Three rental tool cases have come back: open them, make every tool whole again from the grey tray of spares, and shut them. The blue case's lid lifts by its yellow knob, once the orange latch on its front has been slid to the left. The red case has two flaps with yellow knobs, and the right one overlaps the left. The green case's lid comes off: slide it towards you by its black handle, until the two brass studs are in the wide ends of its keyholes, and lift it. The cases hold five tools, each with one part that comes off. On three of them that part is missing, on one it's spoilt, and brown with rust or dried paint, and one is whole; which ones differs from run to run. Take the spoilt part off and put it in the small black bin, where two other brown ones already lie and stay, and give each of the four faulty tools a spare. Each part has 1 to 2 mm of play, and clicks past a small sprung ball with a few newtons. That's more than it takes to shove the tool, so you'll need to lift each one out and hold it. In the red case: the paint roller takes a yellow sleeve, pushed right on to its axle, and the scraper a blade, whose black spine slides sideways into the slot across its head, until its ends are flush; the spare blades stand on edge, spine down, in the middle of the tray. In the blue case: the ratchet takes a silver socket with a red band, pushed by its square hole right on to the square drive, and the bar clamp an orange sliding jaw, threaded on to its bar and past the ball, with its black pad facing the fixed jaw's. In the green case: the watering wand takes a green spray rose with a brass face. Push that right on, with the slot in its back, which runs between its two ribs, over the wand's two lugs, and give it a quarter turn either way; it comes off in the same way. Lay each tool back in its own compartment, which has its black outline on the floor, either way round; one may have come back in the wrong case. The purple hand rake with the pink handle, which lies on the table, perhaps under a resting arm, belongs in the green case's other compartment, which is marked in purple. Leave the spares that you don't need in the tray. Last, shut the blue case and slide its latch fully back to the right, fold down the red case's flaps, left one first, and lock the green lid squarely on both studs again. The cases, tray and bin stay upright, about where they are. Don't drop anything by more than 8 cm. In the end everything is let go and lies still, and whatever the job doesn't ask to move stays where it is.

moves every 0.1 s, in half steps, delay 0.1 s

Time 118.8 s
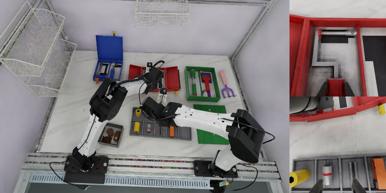C559 R518693341499580560599510488040 L510711400503573568600500496021

R447514476519510501500
R441508475521510502500
R431510467523510501500
R449512472518508499500
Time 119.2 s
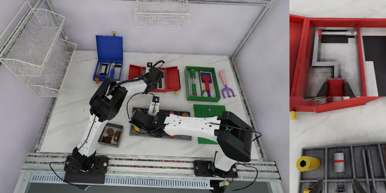C559 R509696333499576565599510489040 L510711400503573568600500496021

R461514479514506497500
R465510485512504496500
R462510487512502496500
R462514482510500496500
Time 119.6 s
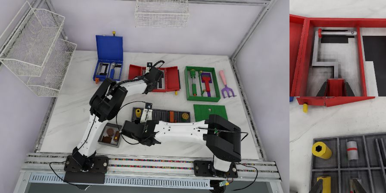C559 R501697328499573568599511489040 L510711400503573568600500496021

R469514485509500495500
R477512493509502495500
R481510494508502497500
R483510495508502497500
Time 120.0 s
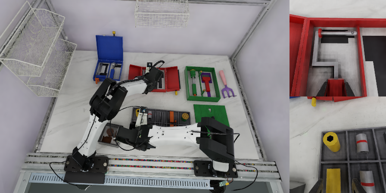C559 R496699325498572569599511491040 L510711400503573568600500496021

R486510496507502494500
R486512498507500494500
R486512498507500494500
R486512496507500494500
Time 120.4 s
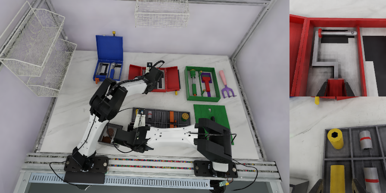C559 R494699323497572569599512492040 L510711400503573568600500496021

R487510499507500494500
R491510501506502496500
R496508505506502496500
R496508505507502494500
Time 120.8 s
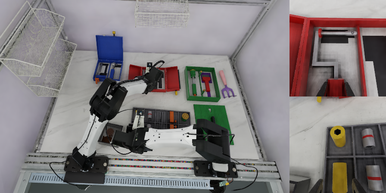C559 R493699323497572569599511493040 L510711400503573568600500496021

R496508505507502494500
R496508505507502494500
R498508504506502496500
R501504503
hold
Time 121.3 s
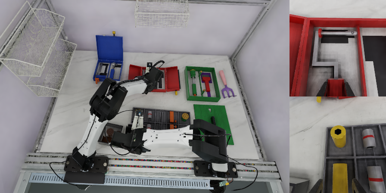C559 R493700323499571571599509493040 L510711400503573568600500496021

hold
hold
hold
hold
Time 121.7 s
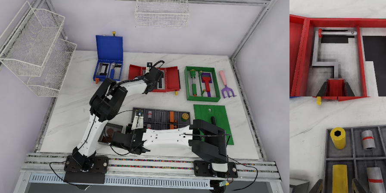C559 R493700323499570572599509492040 L510711400503573568600500496021

hold
R499518502498500495500
R501530503497500492500
R501530503499500493500
R506530502497500492500
R503524503498500495500
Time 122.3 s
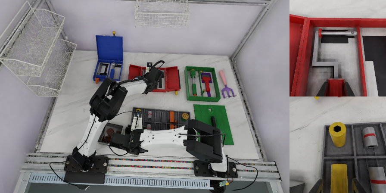C559 R493704323502570571600506492040 L510711400503573568600500496021

R500524504498500495500
R500524504498500495500
R498520504
R498512504
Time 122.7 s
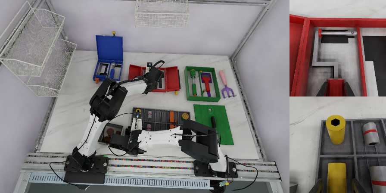C559 R493708323504571571600502492040 L510711400503573568600500496021

R498512506499500497500
R498514506
R498516506
R500512504
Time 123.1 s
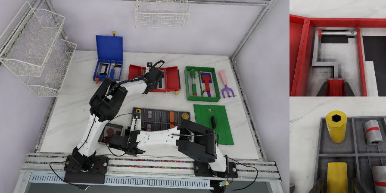C559 R493710323505571570600501492040 L510711400503573568600500496021

R500506504
R500502504
R500502504
R500502504498500499460
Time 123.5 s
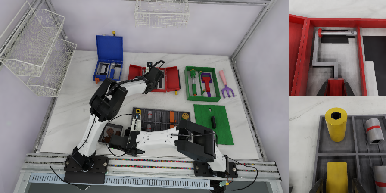C559 R493711323505571570600500492040 L510711400503573568600500496021

R500502504498500499460
R501502503498500499473
R499502502498500499473
R499502502498500499473
hold
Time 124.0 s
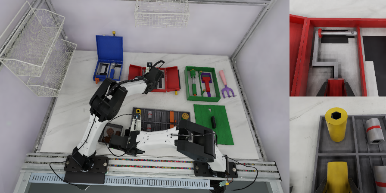C559 R493711323505571570600500492027 L510711400503573568600500496021

hold
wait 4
R499488497500500504490 L500478500503500497490
R499474497501500507490 L501458503507500494490
R499448497503500514490 L501420503511500489490
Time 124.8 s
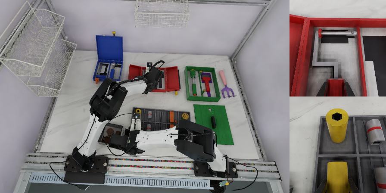C559 R493711324506571570600500492027 L510711400503573569600500496021

R501422498503500519490 L501380503517500485490
R494410500501490529490 L510360498523508481490
R486412503500480532490 L525342497532516476490
R490442502498482525490 L527348507533512477490
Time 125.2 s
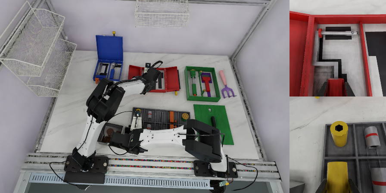C559 R492703324499571571600507494027 L507710396503575566600500495021

R484466502499488517490 L535356521533510477490
R490476502497478518490 L536352502538520477490
R496482500496482514490 L536362502536518476490
R502470505496472520490 L533350479539530475490
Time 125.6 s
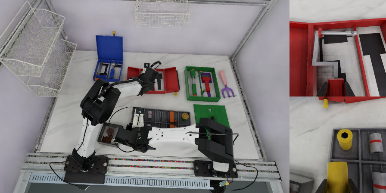C559 R493700324489572569599513501027 L505706393508573568599500489021

R484458506499478523490 L543356496537526474490
R485464500500482520490 L547358511538520472490
R478468500502490516490 L557354535540512471490
R484478496502494512490 L553360539538508470490
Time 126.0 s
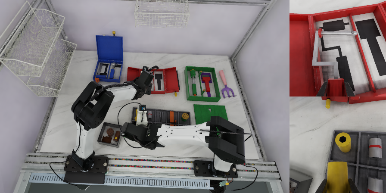C559 R494698326481573566598518509027 L503705387514574566598500480021

R489480495502496512490 L550362536538504472490
R491480496502496512490 L548364535538504472490
R494478498502496512490 L542368530535504473490
R507474505498486514490 L528376501534516475490
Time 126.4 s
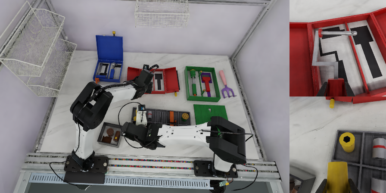C559 R493697326478572565597520511027 L505700388517570569598498478021

R518476510496476516490 L514398467532526481490
R525480513494470515490 L500426442527532487490
R522480516492466518490 L496448431524536490490
R516480509490460520490 L499454430524540490490
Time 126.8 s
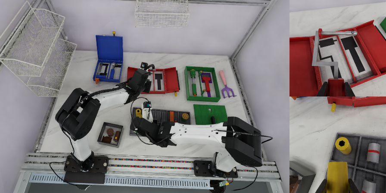C559 R498694327467572561594528519027 L504688382529561574594494467021

R511484505490460518490 L500456437524538488490
R514480504492458520490 L501458435526538489490
R514480502491454522490 L499460435527540487490
R514484502492458520490 L499466445524534488490
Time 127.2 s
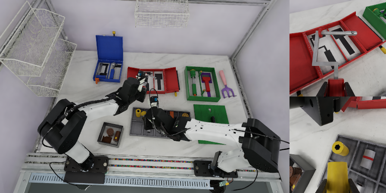C559 R504691330452571551588537531027 L501687369543557570587496450022

R512478503493456523490 L498472443524536488490
R513474501493454523490 L497476438524538488490
R512476498493456523490 L496482438524536490490
R519474501493458523490 L488490441519528491490
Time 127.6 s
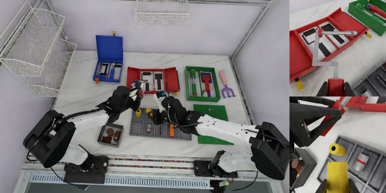C559 R510688334439568540578547541027 L497688358555552565577497437022

R524480499491456522490 L481494447516522492490
R529484499489458521490 L473502450514516493490
R526486506490466520490 L484492470512512492490
R514486508491470516490 L500482489512510492490
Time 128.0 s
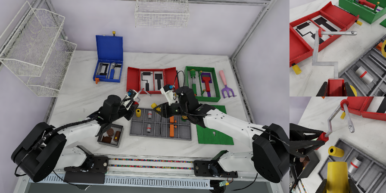C559 R518685339428562530568555549027 L492692348561551561571499430022

R505486513492476514490 L512474503513506490490
R501488513493480512490 L511474505512504492490
R495494513492486510490 L510478506510504491490
R487496510493488506490 L509480504508504492490
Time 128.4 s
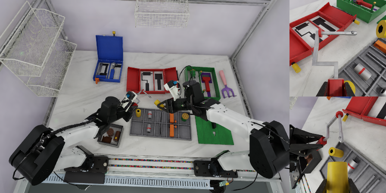C559 R521682342422558524561560553027 L492691347563549560569500428022

R482498512493490506490 L507484503507502494490
R484498513494492504490 L504490502
R487500516494494504490 L502496501
R487500516494496504490
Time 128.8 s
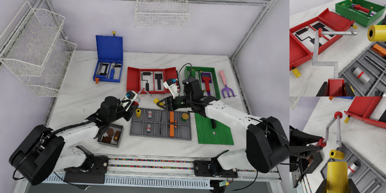C559 R520682344421557522558561554027 L493689348565545561569500427022

R489500515494496504490
R490500509494496504490
R491500505494496504490
R492500503494496504490
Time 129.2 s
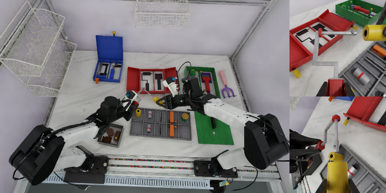C559 R519682346421557522558561554027 L493689348565545561569500427022

R490500502494496504490
R492500503494496504490
R493502501495496502490
hold
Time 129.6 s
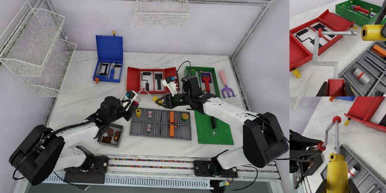C559 R518682347420556520557562554027 L493689348565545561569500427022

hold
hold
hold
hold
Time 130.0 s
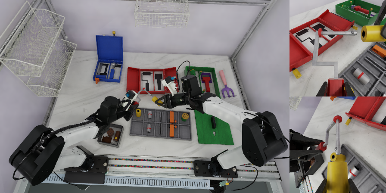C559 R518682347419556518556563553027 L493689348565545561569500427022

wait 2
L502502494500502500490
L507502488500504500490
L507502488
L512498488501506498490
L514496488501506498490
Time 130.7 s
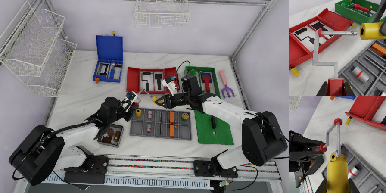C559 R518682347419556518556563553027 L493690347565545561568501427022

L515494489501506498490
L516494487501508498490
L513494490501506498490
L509494493
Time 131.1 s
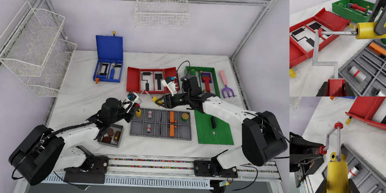C559 R518682346419556518556563553027 L494690346566546560567501426022

L509494493
L509494493
L509494493
L509494493
L509496495
L506498496
L505498498
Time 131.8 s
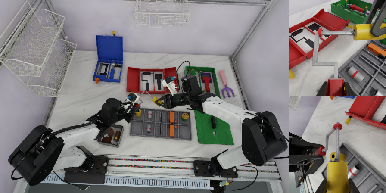C559 R518682346420557518556563553027 L495689345567545559566501425022

L505498498
L505498498
L503498497
L503498497
L503498497
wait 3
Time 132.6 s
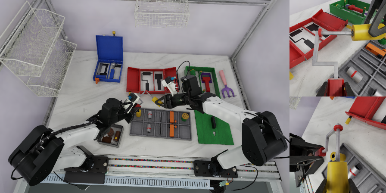C559 R518682346419557518556563553027 L495689345568545558565500424022

R495496513504510502490
R486494522507520505490
R482498527505520504490
R478502526505516504490
R478502532503512503490
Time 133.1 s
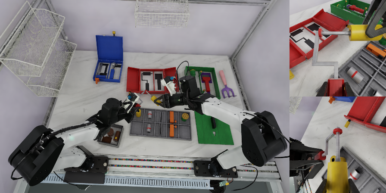C559 R516682348420556522558563551027 L495689345567545559566500425022

R477502536501508503490
R474500537
R475496535502504501490 L502496501
R482496527 L501496503
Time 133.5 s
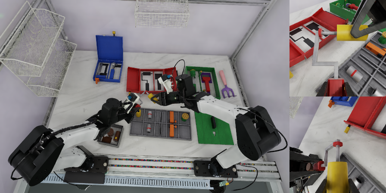C559 R512683352420555524558564550027 L495690345567546558565500424022

R486496524 L501496503
R487496521 L501496503
R486498522
R488498519500502500490
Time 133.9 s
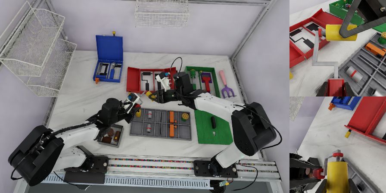C559 R510682355420555524558563551027 L495689345568545558565500424022

R490496518502500501490
R490496518504500502490
R493494517
R494494515
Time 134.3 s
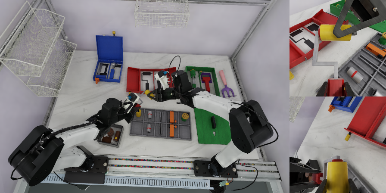C559 R509682357420554524558563551027 L495689345567545559566500425022

R495494511
R495494511
R496494509 L503500497
R497494512
R498494510 L503500497
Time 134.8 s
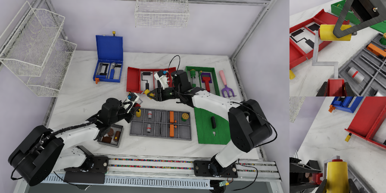C559 R508682357419554524558563551027 L495689345567545559566500425022

R498496510 L503500497
R498496506 L504502495
R498496506 L504502495
R500496506 L504502495
R500496506 L504502495
R500496506 L504502495
R498496504 L504502495
R498496504 L504502495
R498496504 L504502495
R500496504 L504502495
R500496504 L503502497
R500496504502500501514 L503502497
R498496504502498501514 L503502497
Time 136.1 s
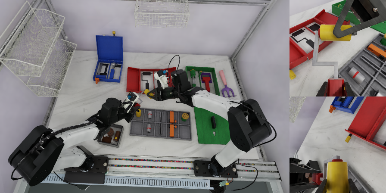C559 R508682358419554524558563552027 L495689346567545560567500426022

R498496504502498501513 L503500497
R502512484494496500500 L485502515501490503490
R507530473484496496500 L473502528503480503490
R508534471483496495500 L473502530502480505490
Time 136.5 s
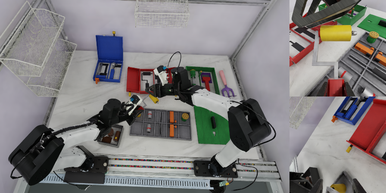C559 R506678362418550530557560556040 L499689341574544551558498418022

R536522465485502494500 L474502526502480505490
R563510459486510492500 L480502522503484503490
R558496465492510494500 L488500514501488503490
R551492467490516487493 L492498510502492501490
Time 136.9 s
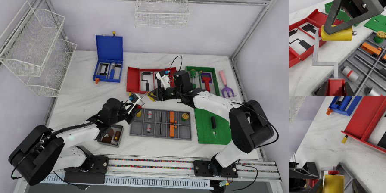C559 R511682358421554528560562551040 L497689343570545555562500422022

R550518462482522475493 L495496507
R558546444471528464495 L496498526496482500490
R564554429466532458500 L492500546489468500490
R568558420463532454500 L500494574487454501490
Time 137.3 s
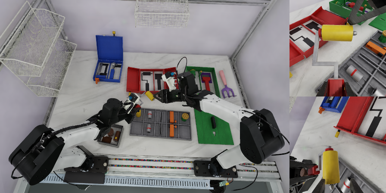C559 R518682354429562532570558542034 L495690345565547559567500426022

R571556419463534454500 L504494584484448502490
R572552420465536453500 L510500586481448503490
R572550420467536454500 L510508584481448503490
R561538437474530463500 L503514560483460504490
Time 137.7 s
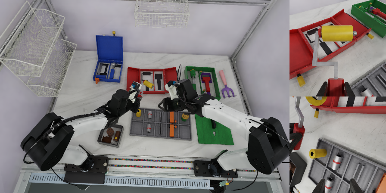C559 R525689343447580529585547525034 L497688360549551571583496445022

R564538435474530463500 L504522558483460504490
R568540431471532460500 L505526561483458504490
R554530442476526468500 L507524546487468505490
R558530439477526467500 L508530549487466505490
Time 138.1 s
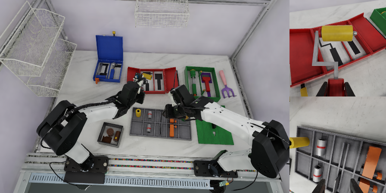C559 R531694334464590523593535510034 L499689371534556576593494463022

R561530437478528465500 L506536552484462506490
R551524445481524468500 L508532544487470505490
R544524447482518471500 L507540546487466505490
R537524453485514474500 L503546540484466506490
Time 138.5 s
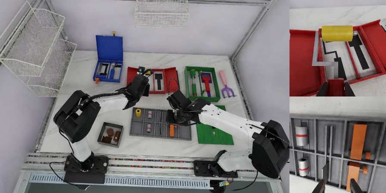C559 R535698327477596518597523499034 L501691381521559578597493479022

R529522456486510477500 L507546542486468507490
R526518468489508480500 L510542534489476506490
R526514478492508484500 L506534522491484507490
R526510485495508487500 L511528520493488506490
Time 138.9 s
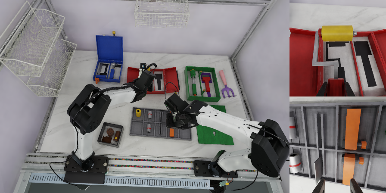C559 R536700322483598514598517496034 L504695389510563577599493493022

R522506488496506490500 L512524518494492504490
R521506487496504490500 L510522513494492504490
R521506487496504490500 L507524509493494506490
R518506488497504492500 L506522507495494507490
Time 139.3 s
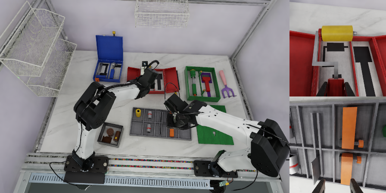C559 R537700322485598513599515494034 L506696393507563577600492497022

R515504491498502495500 L504524506495496507490
R509502495 L504524506495496507490
R503498497 L504524506495496507490
L501522503495496507490
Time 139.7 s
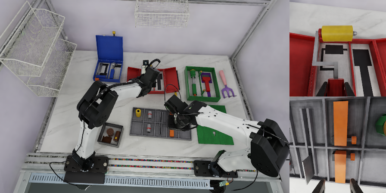C559 R539701321489599511599512493034 L507697395506563577600492499022

R497496501 L499520497495496507490
R497496501 L496520494495498507490
R497496501 L498518495495498507490
R497496501 L498520495495498507490
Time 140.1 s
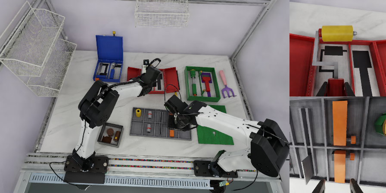C559 R540701320489599511599512493034 L508697396506563577600492500022

L499520493495498507490
L499518493497500507490
L499512493
L502504496
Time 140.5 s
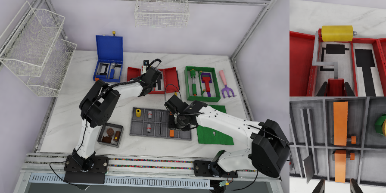C559 R539701321489599512599512493034 L507699396504565576600494501022

hold
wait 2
R499514502495500496500 L503520497497502503490
R499526502492502492500 L504538495494502504490
R499532502489502489500 L504544495493502506490
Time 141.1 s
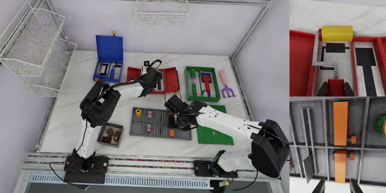C559 R539701321489599512599512493034 L507699396503565576600495501022

R497536501489502489500 L503540497493502506490
R496530505490502492500 L504526500
R492522508492502492500 L506514502
R491520511494502493500 L505510504500500500490
